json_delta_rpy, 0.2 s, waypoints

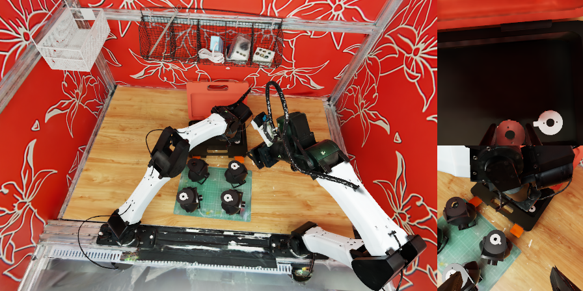R 246 -131 271, 51 44 -74, 65 -76 0, 78. L 444 -37 40, 40 0 -92, -2 -100 -1, 26. Camera -153 -9 897, 54 1 -84, 6 -100 2

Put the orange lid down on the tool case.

{"right": {"position": {"x": -0.1, "y": 0.1, "z": -0.2}}, "left": {"position": {"x": -1.1, "y": 1.1, "z": 27.5}, "rotation": {"roll": 0.2, "pitch": 0.2, "yaw": 0.0}, "grip": 0.23}}
